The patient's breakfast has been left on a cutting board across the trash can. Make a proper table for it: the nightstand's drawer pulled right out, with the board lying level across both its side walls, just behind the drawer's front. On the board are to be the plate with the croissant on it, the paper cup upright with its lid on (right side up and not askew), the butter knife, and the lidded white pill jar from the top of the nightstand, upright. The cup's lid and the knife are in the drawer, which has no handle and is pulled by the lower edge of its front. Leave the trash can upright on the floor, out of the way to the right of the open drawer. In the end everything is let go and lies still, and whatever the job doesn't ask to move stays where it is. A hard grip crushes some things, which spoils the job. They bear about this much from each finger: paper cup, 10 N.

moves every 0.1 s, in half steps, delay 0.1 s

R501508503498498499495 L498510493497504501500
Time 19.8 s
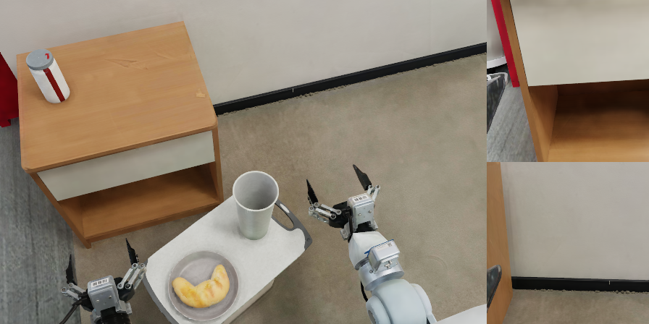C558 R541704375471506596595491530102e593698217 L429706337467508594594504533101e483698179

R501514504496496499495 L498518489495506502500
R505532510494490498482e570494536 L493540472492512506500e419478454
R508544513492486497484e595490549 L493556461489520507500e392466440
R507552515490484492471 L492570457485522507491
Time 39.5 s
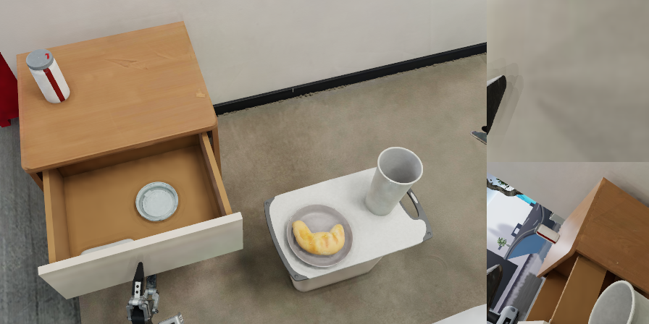C558 R601669376413500549528581551101e661633256 L451719335502460592502592540100e430693197

L503486497
L503486499
L503486499
L502488501
L502488501
L502490501
L502490501
L502492501
L502496501
L502504501
L502510501
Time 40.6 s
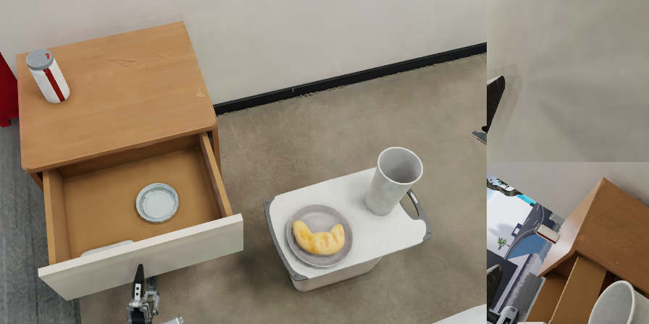C558 R601669376413500549528581551101e661633256 L451719334502459591502591541102e430693197

L503520497498500499500
L505528491492502499500
L511532476482504496500
L513534462473504493500
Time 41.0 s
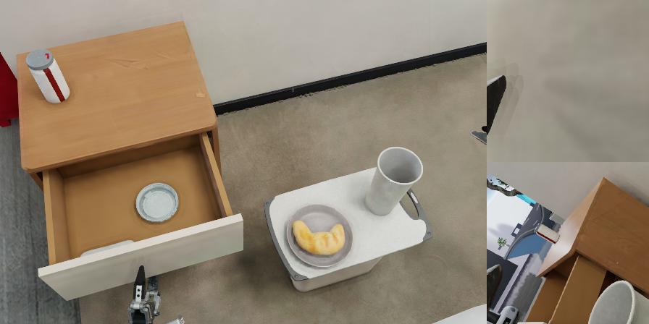C558 R601669376413500549528581551101e661633256 L452720333503461592504592539100e429691195

L515522459467504491500
L520508461464504489500
L523494470462504488500
L525484477462506487500
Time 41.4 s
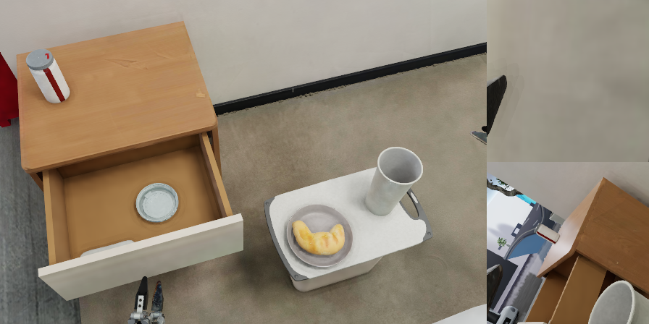C558 R601669376413500549528581551101e661633256 L455722326503480598510598519100e422682186

L525478483462506487500
L525480483462506488500
L527478484464506489500
L525478483464506489500
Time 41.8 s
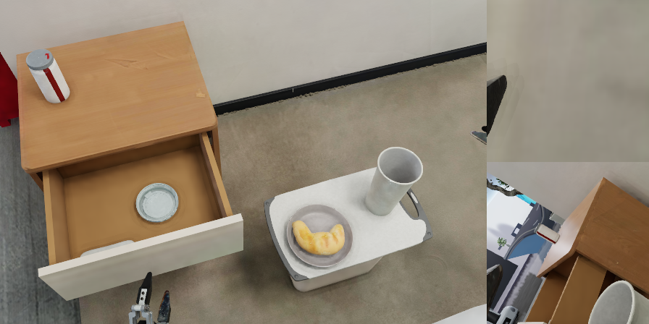C558 R601669376413500549528581551101e661633256 L460716323507509599519598490100e410666181

L524478485462506487500
L524478485462508488500
L524476485464508489500
L522474487464506489500e476456508
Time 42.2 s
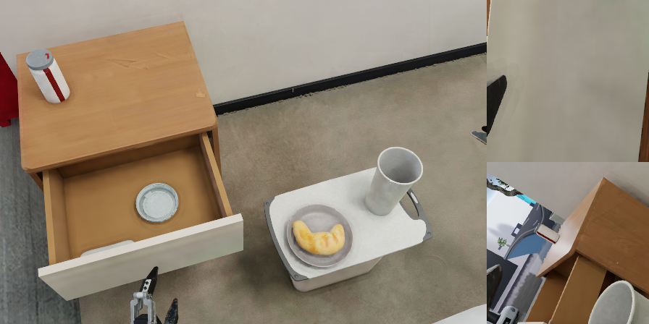C558 R601669376413500549528581551101e661633256 L464711321513531594526591467100e403655182

L522476487464506489500e481466510
L520474486465506490500
L510472497465506490500
L502468507466504488500
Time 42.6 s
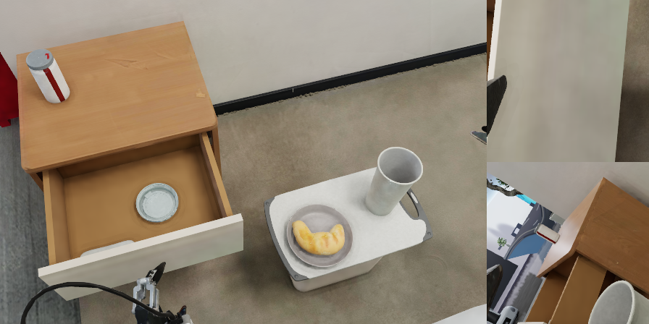C558 R601669376413500549528581551101e661633256 L469706318520553582532576443100e398648185

L480458531469502485500
L468452548471502481500
L444446569473500482500
L435444581474498478500
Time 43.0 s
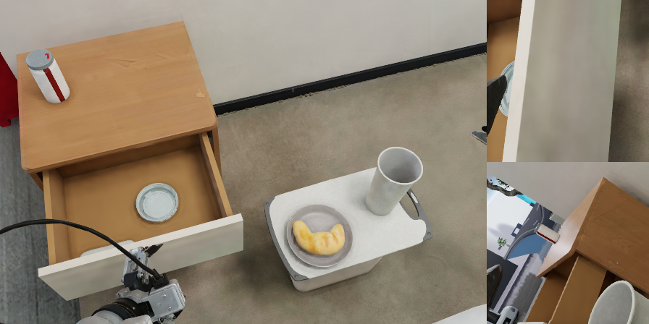C558 R601669376413500549528581551101e661633256 L468698323531568567537556426100e397651195

L431444586472496477500
L433448582470496477500
L447464579473494482500
L455484573473490486500
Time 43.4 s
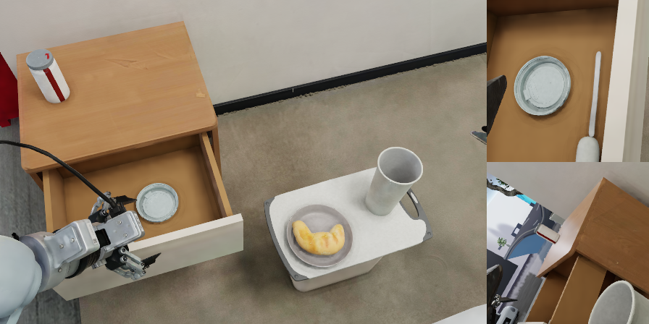C558 R601669376413500549528581551101e661633256 L458686338542574553545534417100e396658215

L475498546480492491500
L482516545479488495500
L493536550473486499500e473398571
L498530542477490498500e462368552
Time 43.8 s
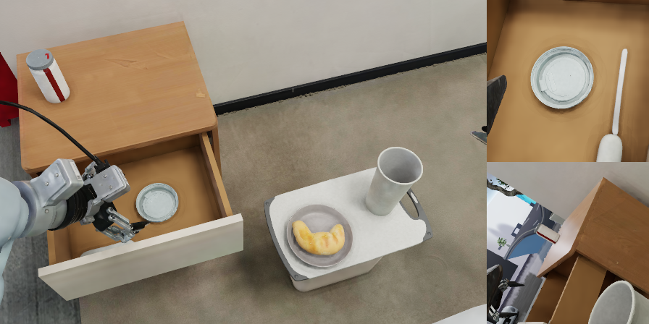C558 R601669376413500549528581551101e661633256 L454685350542578546552520417100e397655232

L475544542475484506500e468338559
L476550544474482508500
L480546539476484508500
L477528522485490507500
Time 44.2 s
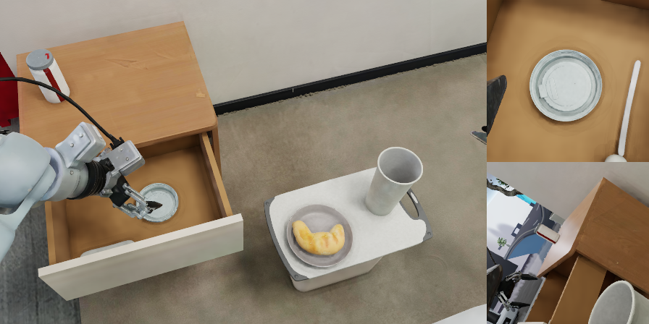C558 R601669376413500549528581551101e661633256 L455692360538584538559509420100e392629245

L481522519488492504500
L489524519487492502500
L491522520487492502500
L488518515489492500500
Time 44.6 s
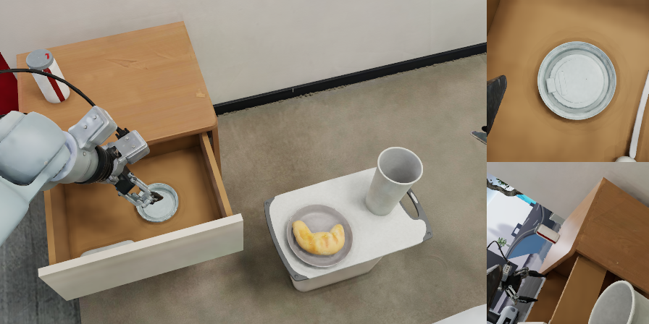C558 R601669376413500549528581551101e661633256 L454697365533589532563504423100e396618255

L489514513491494501500
L491512507494494500500e513470522
L493510508494494500500e514470520
L489512507491496501500
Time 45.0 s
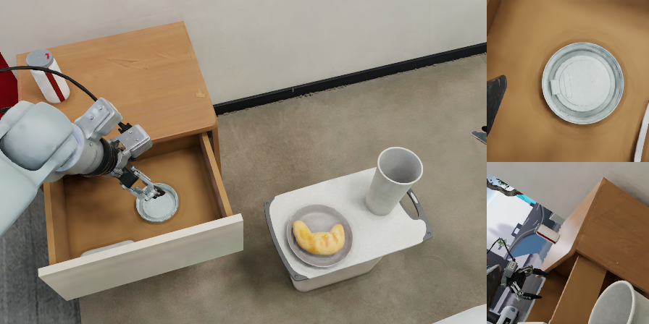C558 R601669376413500549528581551101e661633256 L454698367531590531566503425100e398613259

L494512511492496499500
L494510506494494500500
L494508500496496499500e509476510
L494504498e507478505
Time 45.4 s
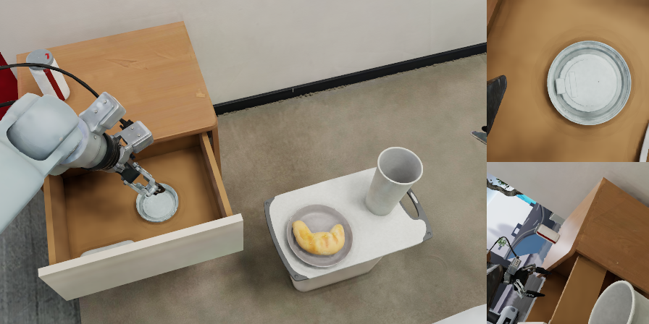C558 R601669376413500549528581551101e661633256 L453700369530591529567501426100e401611263

L490502499
L494502498
L497502497
hold
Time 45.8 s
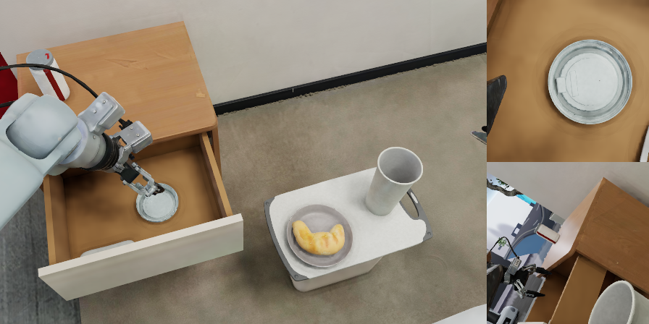C558 R601669376413500549528581551101e661633256 L453700369530591528567501426100e401608263

hold
hold
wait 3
L500510500
L500520500501500503500
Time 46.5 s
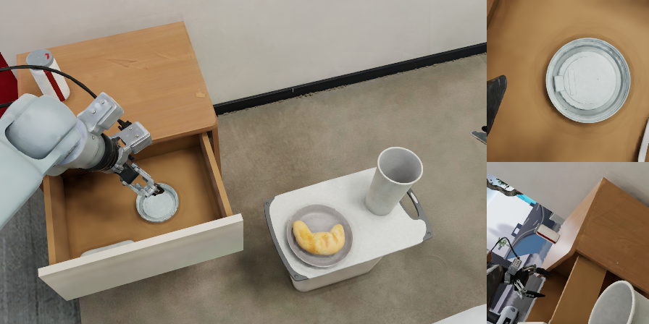C558 R601669376413500549528581551101e661633256 L453700369530591528567500426100e401609263

L501546496504500506500
L505564493506502506500e504500508
L506572489502502505500e509498512
L499564491502500507500
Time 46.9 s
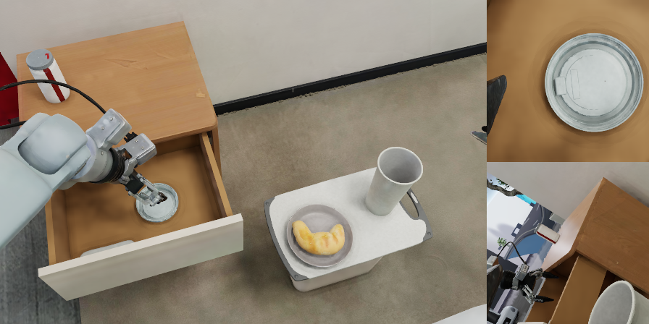C558 R601669376413500549528581551101e661633256 L453710369527591531568505426100e401610264

L502552494
L507532492
L503524497e511484512
L501524503502502501500e514480515
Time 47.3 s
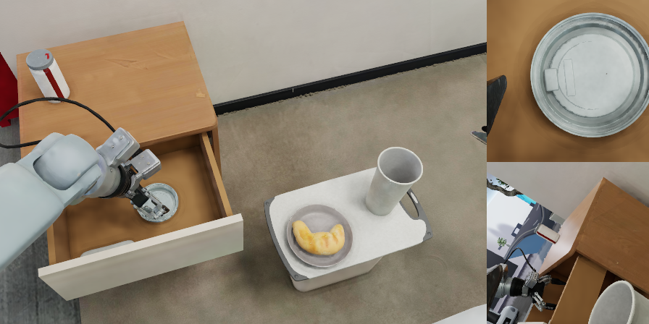C558 R601669376413500549528581551101e661633256 L453718368526591532568506427100e402612266

L494526500
L496520501
L500514500
L500514500e509488510
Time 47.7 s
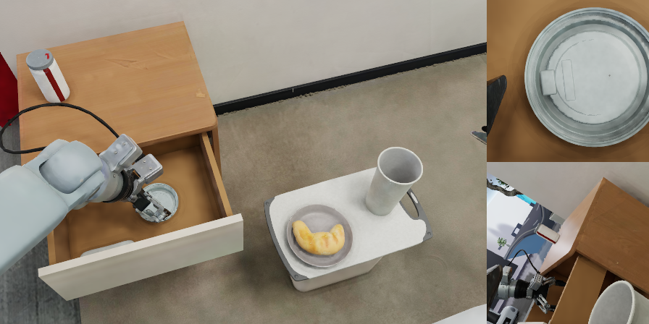C558 R601669376413500549528581551101e661633256 L453722368526591532567507426100e404610268

L500514500e511484512
L496514501
L497510501
L500508500
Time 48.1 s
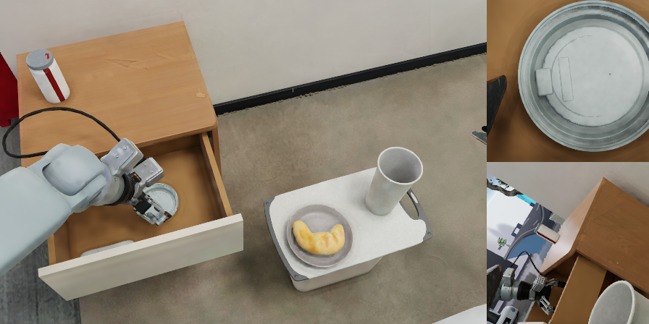C558 R601669376413500549528581551101e661633256 L453725368525591532567507426100e405609270

L502508501
L500506500502500501460e508488507
L500502500502500501460e508486507
L498500499499500502462
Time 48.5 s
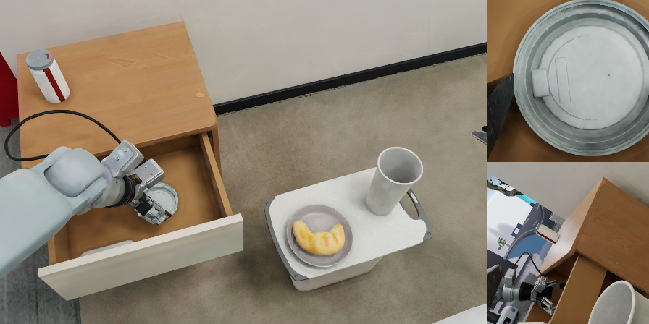C558 R601669376413500549528581551101e661633256 L453726368526591533567508426090e406609270

L502500501499500502462
L502500501500500500462
hold
hold
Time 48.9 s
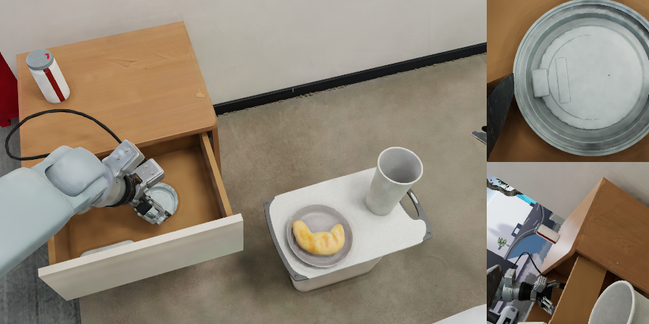C558 R601669376413500549528581551101e661633256 L453726368525591533567508426090e407608271

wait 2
L500494500
L500488500
R498498499 L500470500
R494498498499500502500 L500456500
R477498492498498506500e502488501 L501436503503502497490
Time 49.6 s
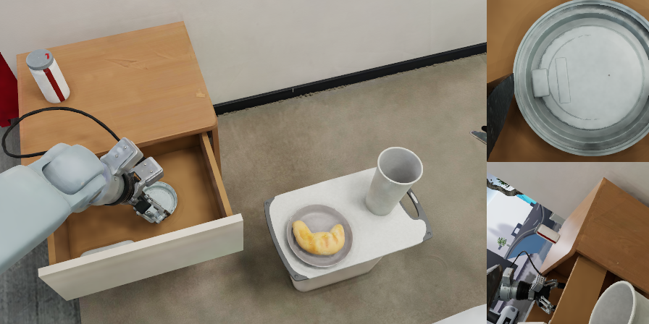C558 R601669376413500548528581551101e661633256 L453723368525591532567507427090e406606270

R463498485495498507500e503486499 L503426503505502493490e495454477
R465502485496498505500 L501440504504500495490e499460485
R455496482497496508500 L497442501503502497490
R442496477495496509500 L499434497503502492490
